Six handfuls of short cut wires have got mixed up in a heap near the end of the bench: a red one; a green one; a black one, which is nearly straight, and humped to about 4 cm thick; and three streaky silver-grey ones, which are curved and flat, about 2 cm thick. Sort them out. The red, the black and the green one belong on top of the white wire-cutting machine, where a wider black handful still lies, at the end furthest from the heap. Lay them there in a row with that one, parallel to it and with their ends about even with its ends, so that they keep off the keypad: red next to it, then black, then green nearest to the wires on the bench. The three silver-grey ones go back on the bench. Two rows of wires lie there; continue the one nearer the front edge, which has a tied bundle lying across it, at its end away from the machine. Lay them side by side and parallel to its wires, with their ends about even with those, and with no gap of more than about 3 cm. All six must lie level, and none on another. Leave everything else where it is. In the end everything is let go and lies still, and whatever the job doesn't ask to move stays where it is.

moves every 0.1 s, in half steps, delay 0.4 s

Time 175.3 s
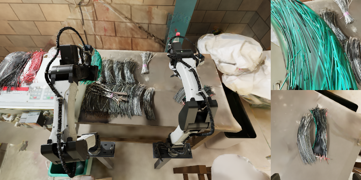C556 R575655375559577523545492411094 L451639373519571568597499474054

hold
R516526501504502504500 L470498504497500503490
R534550503507506507500 L441496509496500504490
R548570500509506511500 L415496512492500506490
R528546506511500511500 L441504506493502504490
R523538514517498511500 L451508502492508503490
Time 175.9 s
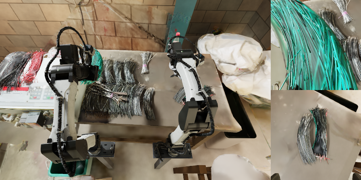C556 R576656375559577523544492411094 L451638373520571568596499473054

R526542520521496513500 L449510500490510501490
R537560514520500514500 L428506507492508500490
R527544513516498513500 L446510503492506500490
R523540523517496511500 L455516503493510499490
R526542525520494511500 L453516504493512496490
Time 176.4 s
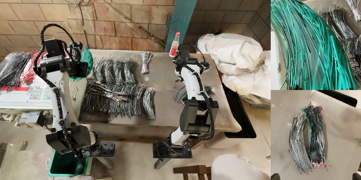C556 R584667374558579520538495408094 L438637376516573566597502475054

R534556520520496511500 L438514509496508496490
R526544517517496511500 L449516506496506496490
R518532524520494508500 L466518503494508494490
R514524528518492507500 L479512502496508493490
R514530523516494507500 L475510503497506494490
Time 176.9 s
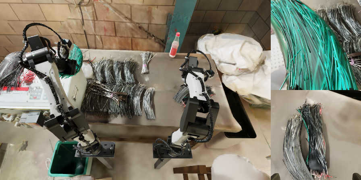C556 R594681372554581521532503405094 L421637380515575565597504474054

R511528520513494507500 L477514500496504493490
R507526521510494507500 L483516497494504492490
R504528518507492507500 L489514497496504490490
R503528517507492507500 L493512496496504490490
R501530513504492507500 L493512496496502490490
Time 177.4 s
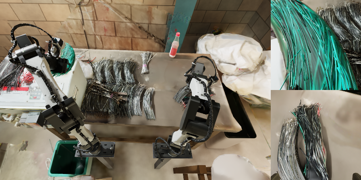C556 R600686373553581526530511405094 L412639382515575564596505472054

R501530513504494507500 L493512496496502490490
R500530514504494507500 L493514496496502490490
R496526513503492506500 L497514494494502489490
R494520511503492506500 L503514492494502489490
R492516511503492506500 L507512490494502489490
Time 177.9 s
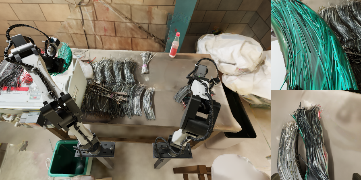C556 R602688374552581528529514405094 L409639384515575564595506471054

R492514511501492504500 L510512490494500489490
R490516510501492504500 L507510490494500489490
R490516510501492504500 L507510490494500489490
R492514509501494504500 L507510493496500490490
R494508506 L506508494497500494490
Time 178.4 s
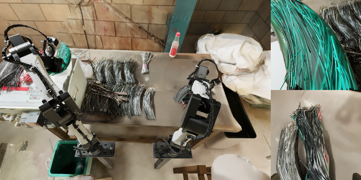C556 R603690374551581529529515406094 L407639384516576564595506470054

R496502504 L506506497
L503504497
L503506497
L503506497
L501506499
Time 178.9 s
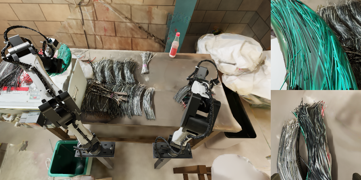C556 R602692375549582531532517407094 L408640383518576563595502470054

L501504499
hold
hold
hold
hold
hold
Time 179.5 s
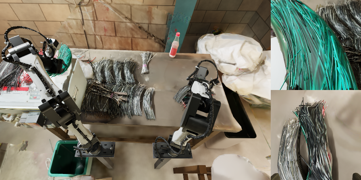C556 R602692375548582531532517407094 L408641383519576562595501470054

hold
R510506504494496509500 L493526507
R520514508489490517500 L486554514
R526518514486486523500 L480568520
R530518521482482530492 L480550523509498506490
R526518523478476534492 L482530521513498510490
R526524523475474540491 L483506517514498511490
